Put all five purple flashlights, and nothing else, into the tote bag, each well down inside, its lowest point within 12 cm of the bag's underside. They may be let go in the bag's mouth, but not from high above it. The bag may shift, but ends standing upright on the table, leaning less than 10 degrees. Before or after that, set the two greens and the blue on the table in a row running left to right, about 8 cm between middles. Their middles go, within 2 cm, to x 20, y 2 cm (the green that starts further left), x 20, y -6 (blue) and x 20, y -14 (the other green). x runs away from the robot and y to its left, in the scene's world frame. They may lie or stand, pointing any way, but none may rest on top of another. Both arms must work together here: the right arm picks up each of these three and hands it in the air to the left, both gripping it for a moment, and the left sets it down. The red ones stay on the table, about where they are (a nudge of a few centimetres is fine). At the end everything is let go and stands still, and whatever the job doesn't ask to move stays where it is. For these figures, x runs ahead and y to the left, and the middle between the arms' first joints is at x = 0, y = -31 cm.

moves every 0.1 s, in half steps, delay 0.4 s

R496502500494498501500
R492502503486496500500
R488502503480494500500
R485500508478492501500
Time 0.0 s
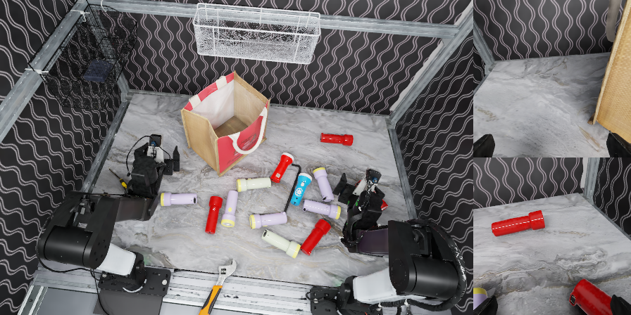C558 R605697352536533587592503461093 L441688377504524597599512493093

R480508504472490499494
R476520501464488500494
R474524499458486501493
R474522499456484501500
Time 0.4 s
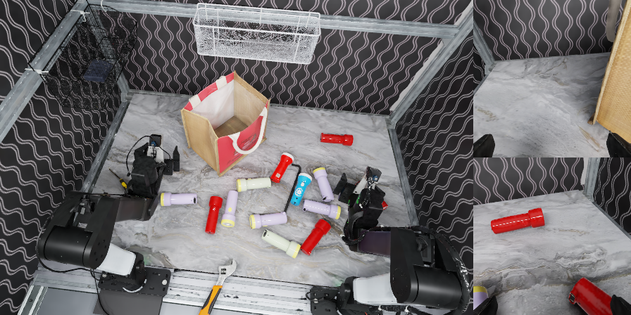C558 R605696352536536586592502461093 L441688377504524597599512493093

R471524497452484502495
R469526494450482502500
R467526490448482502494
R466526488446480502495
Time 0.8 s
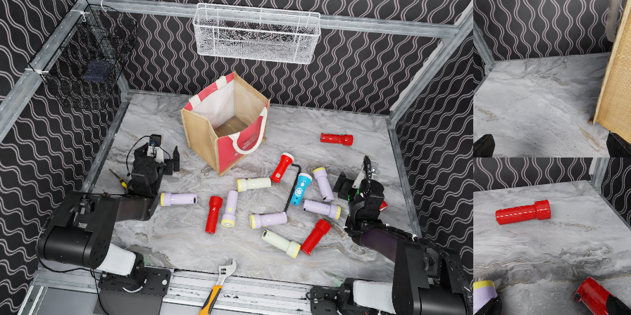C558 R602695354532547582594498465086 L441688377504524597599512493093

R464528486444480503494
R464534484440480503500
R461538478436478503493
R461536476434478506495
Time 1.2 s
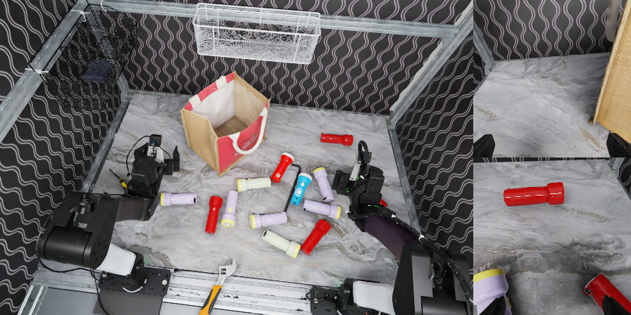C558 R599695356525562574596493473079 L441688377504524597599512493093

R461532474434476506493
R461530472434476506495
R460528468432476506493
R460526464432476508495
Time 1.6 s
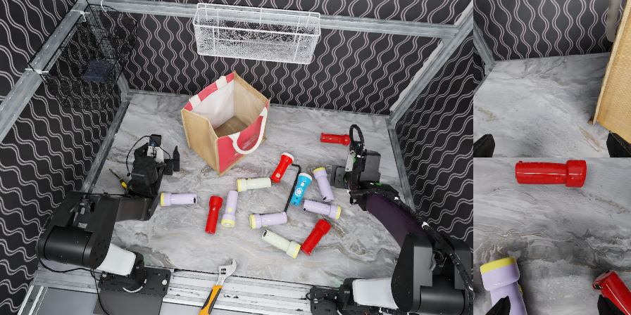C558 R595696359519578559598488484071 L441688377504524597599512493093

R469522461448482506500
R471520457450484506495
R473518457452486506500
R470514471454484505500
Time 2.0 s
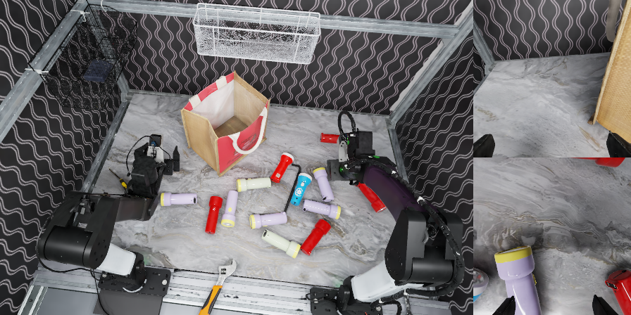C558 R591698361513590542599488495064 L441688377504524597599512493093

R476512471464488504500
R478512464462488506500
R478510466461488507500
R475508475459486507500
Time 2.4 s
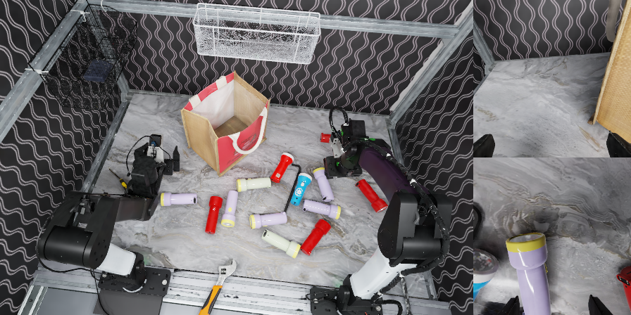C558 R587700361508597521599491505058 L441688377504524597599512493093

R478510470464488506500
R481508462472492503500
R487506459478494503500
R490502469482496502500
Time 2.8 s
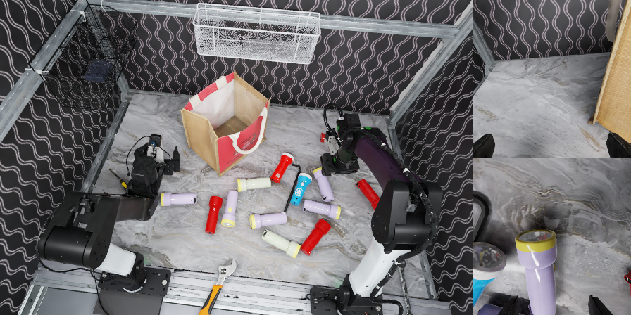C558 R585701362506599510599493511057 L441688377504524597599512493093

R491502473486496502500
R491502477486496502500
R494504481488496501500
R494504487492498503500
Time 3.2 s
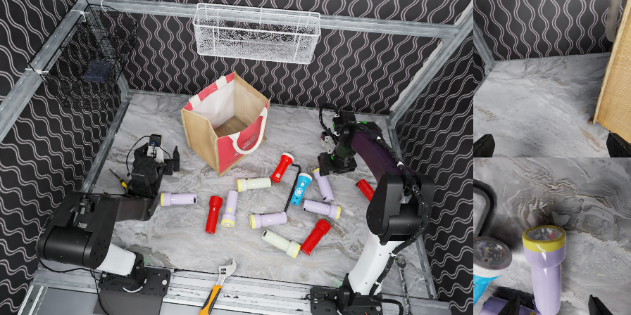C558 R583702361504600502599495514057 L441688377504524597599512493093

R499502490
R500500496
hold
hold
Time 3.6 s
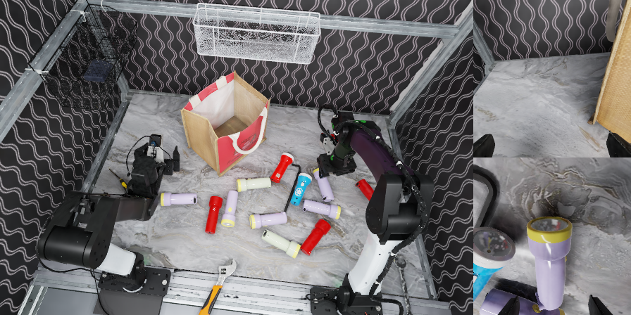C558 R582702359504600498599497515057 L441688377504524597599512493093

hold
hold
R502524498500500500493
R503548494500498500493
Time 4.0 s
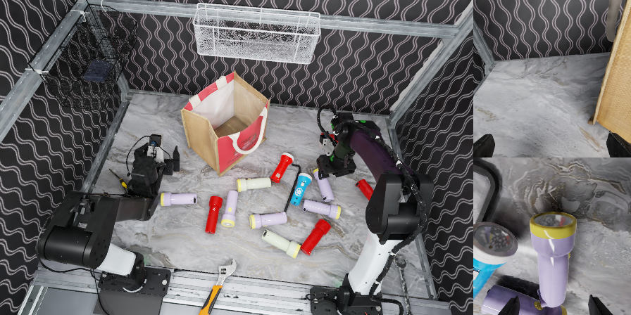C558 R582702358503600496599498516057 L441688377504524597599512493093

R503570492
R502580496
R501572508
R502562514506500499500
R502540514508502499500
R503522512506502499500
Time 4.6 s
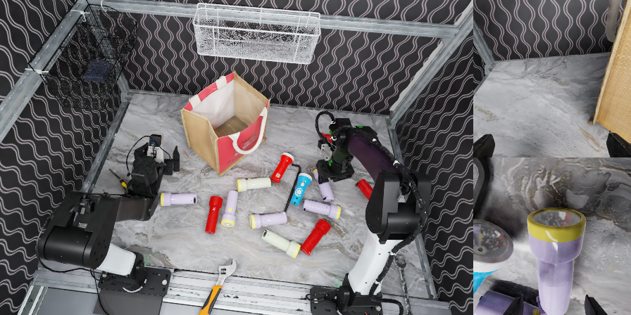C558 R582707356503600494599498517051 L441688377504524597599512493093

R503512508
R503508506
R502510504502502500461
R502510502502502500461
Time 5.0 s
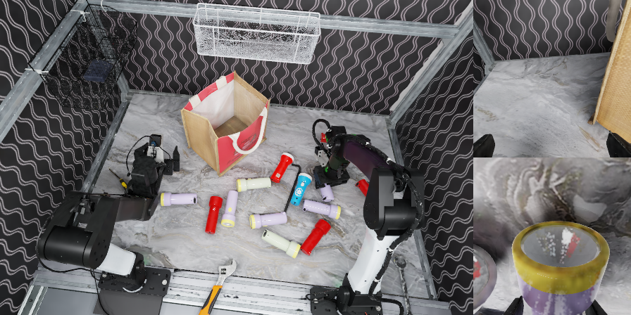C558 R582716356503600495599498517051 L441688377504524597599512493093

R502510500502500500477
R502510500500500500477
R502510498500500498477
R500508496
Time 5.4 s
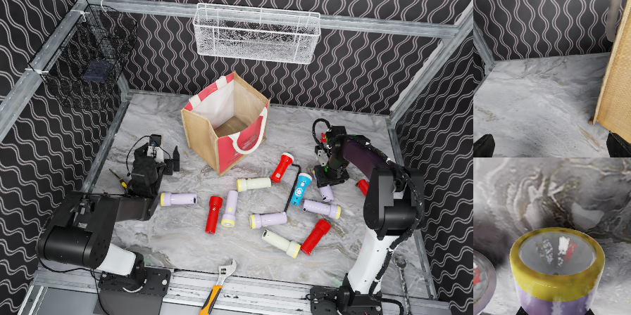C558 R582716357503600496599498517035 L441688377504524597599512493093

R500478496
R504446496
R504410498
R502372500
R502384504
R504412496
R502444486
R502460486
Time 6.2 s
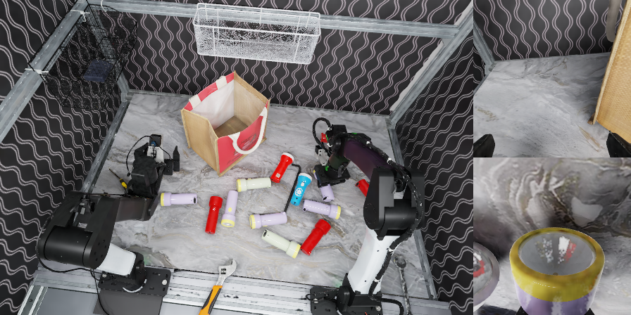C558 R582713357503600494599498517035 L441688377504524597599512493093

R501462494
R502462498
R502464502
R500468504506500499490
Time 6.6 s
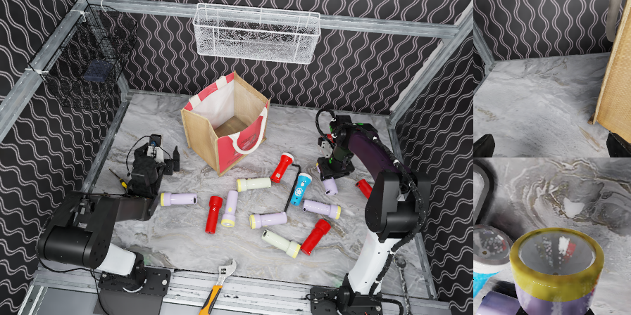C558 R582705358503600496599498517035 L441688377504524597599512493093

R500480504
R500494502
R500504500
R500506500
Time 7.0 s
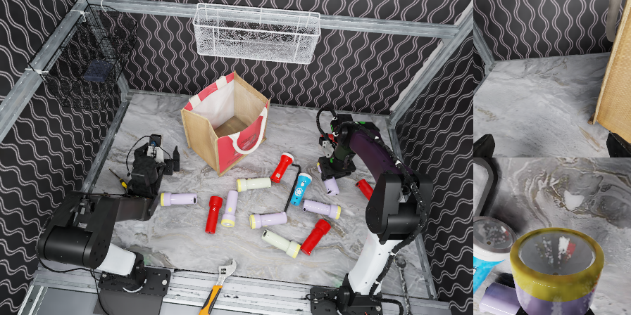C558 R582702357503600495599498517035 L441688377504524597599512493093

R500506500
R500506500
R500506500
R500506500
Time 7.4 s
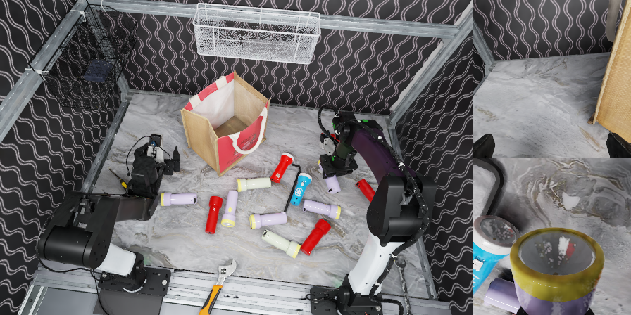C558 R582700357503600496599498517035 L441688377504524597599512493093

R500506500
R500506500
R500506500
R488478501506498501490 L501502494495502507500
R474452505512496501490 L505504487487506512500
R472446505514494500490 L505504487487506512500
R464424506518494502490 L507500487488508516500
R463410508522494501490 L509504489484508518500
R459400509522492501490 L511504487482510518500
R468420506518494502490 L509500489486508516500
R466424506516494502490 L509504487484510516493
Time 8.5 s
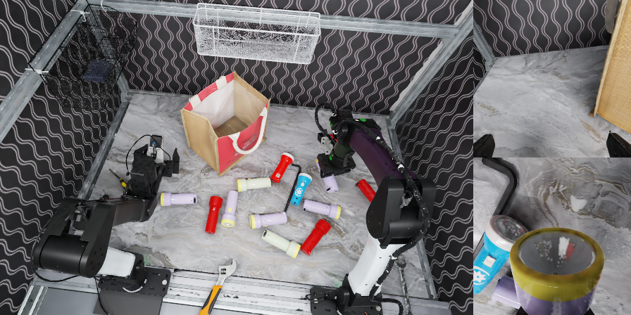C558 R579698357503600498598497519035 L441688376504528596599514491093

R464426504516494502490 L510508485482512518493
R455414507519492504490 L512506482480514520500
R462426506517494504490 L513500486486512516500
R462422506519494504490 L512502484484514516500
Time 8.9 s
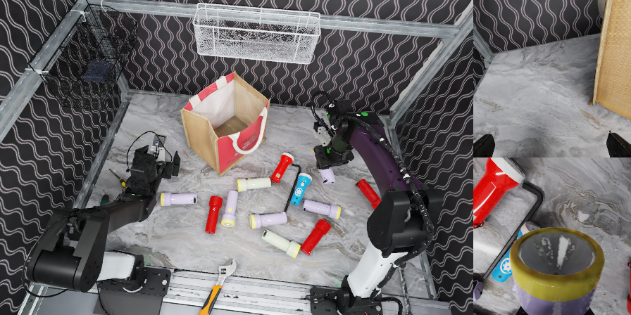C558 R573684359502599510597496524035 L442689374505536593597521487091

R459424507519494504490 L512506482480516516500
R449416510521492506490 L514504478478518519500
R459430509519494506490 L512500484484514516500
R459434511519494506490 L512504480482516516495
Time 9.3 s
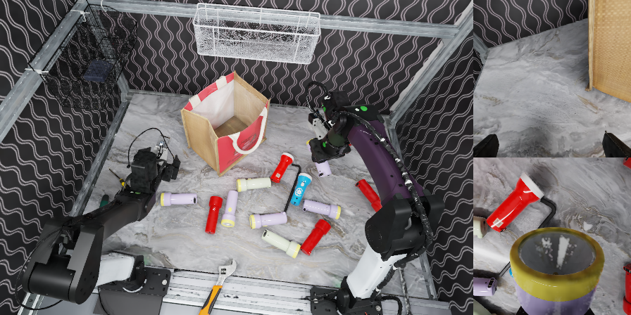C558 R567675361500599517596495528035 L442690372505544589594528481086

R455436513517492506490 L512508479480516518495
R442424519521490508490 L513504476478520521500
R452444520517492506490 L512498480484516516500
R450462522513492505490 L512500479482518516500
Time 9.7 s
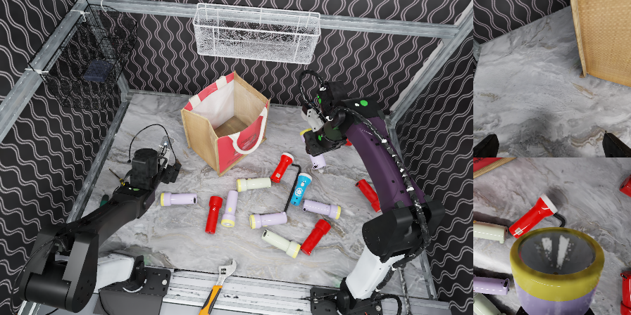C558 R559665362498597525595494532035 L443691369507553585590533472085

R447472526509492505490 L511504475478520517500
R439466531511492507490 L513502474476522519500
R431460532515492508490 L516502468472526521494
R431460530517492508490 L518508462469530524494
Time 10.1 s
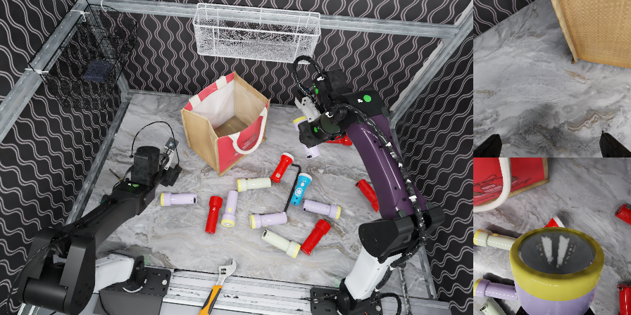C558 R552653364493593535593493537036 L444692367507561579585537463082

R430464534521492512490 L517514456463534526494
R428470539526492513490 L515520452459536527500
R429474545526492513490 L514524448457538527500
R426470555528492515490 L514524444455538527500
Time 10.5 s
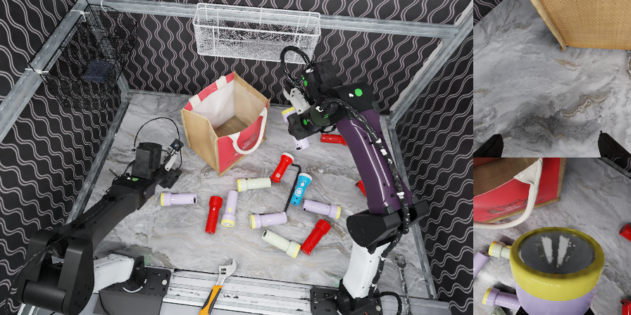C558 R542647368488590541591493541036 L446692364508570571577540451077

R421470562530494517490 L516524444457540525494
R415470566533494520490 L514522444456540523494
R411472567533494520490 L513520442456540521495
R410472571535494522490 L511518440454540521500
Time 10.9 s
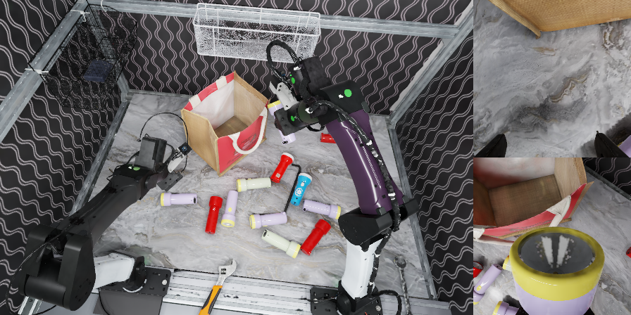C558 R532643370482586548589493546036 L448693360508582557563540434073

R408480575533494522490 L513516440454542519500
R408482577533494522490 L511516440454542517500
R410490577531496523490 L511516438453542516494
R410494577531496523490 L511514436453542514494
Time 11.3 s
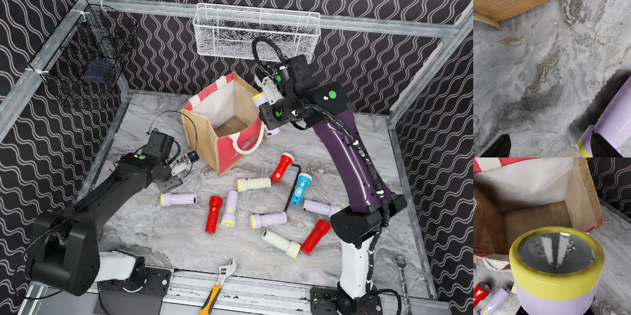C558 R521641376474579555587494549036 L450695355506592539545533417066

R414500576529496523490 L511512436453542514494
R420508576527498521490 L509510437455542511500
R428526575520500518490 L506506447465530508500
R434540572516500516490 L501502458474518503500
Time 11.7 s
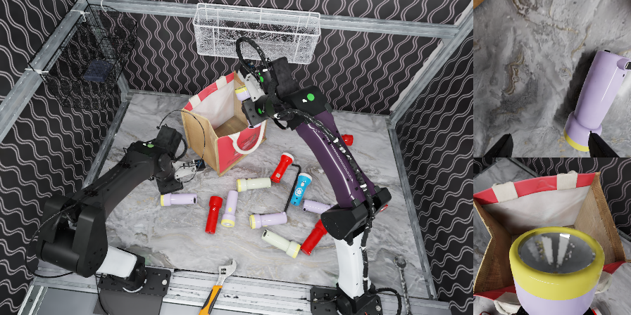C558 R509642384467572562585494552036 L452697350503598521526519405062

R445546567514502514490 L500500468482510502500
R455540562512502513490 L501498474486506500500
R464528553516502514490 L501498478488504499500
R469526548518502516490 L502498480488502499500
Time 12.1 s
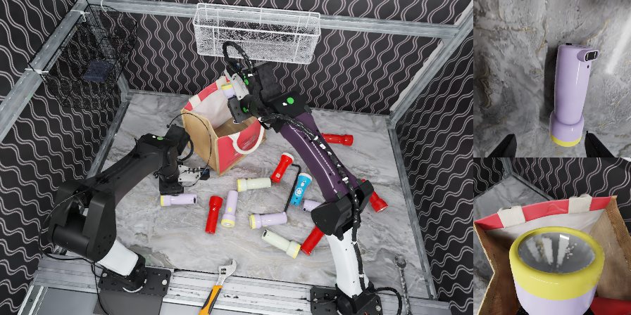C558 R500648392463566565585496553036 L454699345499600506508506401057

R476512537518502514523 L500498482490502499500
R481484528518502514523 L501500488494502499500
R483448526522502518519 L501500492
R486452522518502514500 L500500496
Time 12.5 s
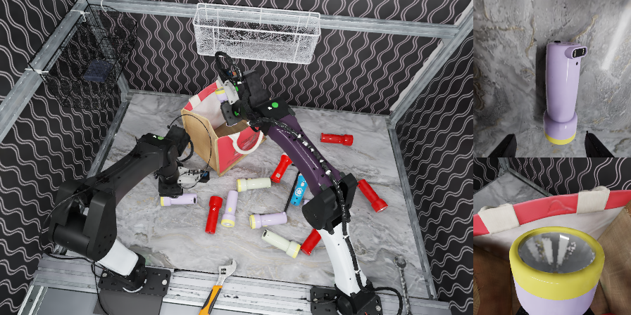C558 R495660398462566565585497552036 L454699344499600502506502400057

R492458515514500513500
R495460511511500509500
R505448487508496501500
R516436466505490491500
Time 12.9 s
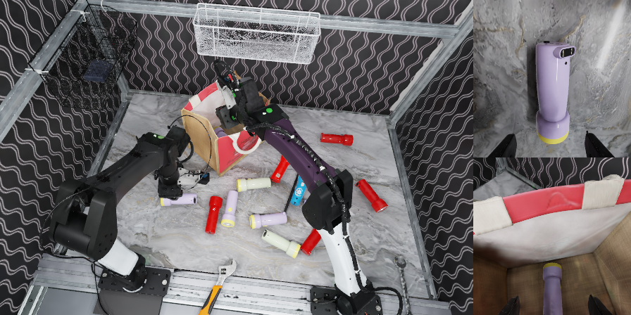C558 R493665401461564567585497552057 L454699342499600499505499400057

R528426442502486482500
R534412428503480475500
R537410419503478475500
R538422415501476472500
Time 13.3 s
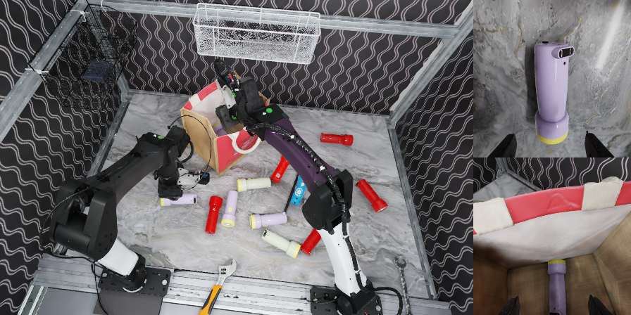C558 R494665400462564566585497552057 L454699342500600499505499400057

R540448411497474470500
R542468411494474468500
R544492408492472469500
R544508408492472469500
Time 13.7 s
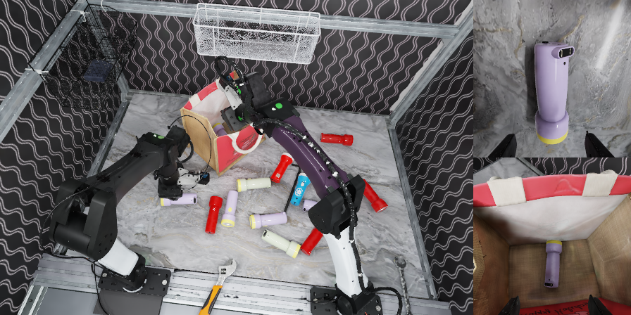C558 R499657391465571561580489559057 L454699342500600499505499400057

R541524417492470469500
R536532425493470471500
R531544436493470473500
R527552440493470473500
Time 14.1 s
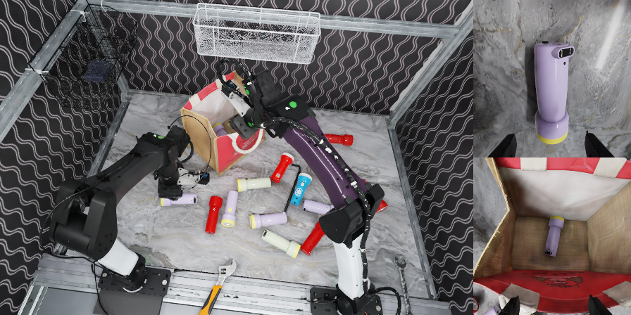C558 R505653377469578554570481568057 L454699342500600499505499400057

R524558447493470475500
R521558453493468477500
R521558455493468479500
R521556457494468481500
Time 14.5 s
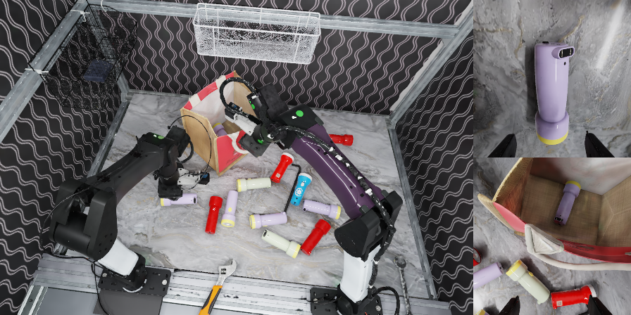C558 R512661365476587543557477579057 L454699342500600499505499400057

R521554455494466481500
R519550454494466483500
R518548452494464485500
R520548449492464485500
